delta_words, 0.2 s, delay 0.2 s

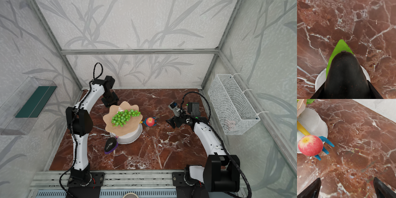R 146 721 453, -56 64 53, 69 1 73, 84. L -266 753 583, 4 99 15, 80 -12 58, 57. Camera 886, 0 76 64, 100 0 0

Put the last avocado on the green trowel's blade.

R close 1 L near 2 tipaway 0 close 7
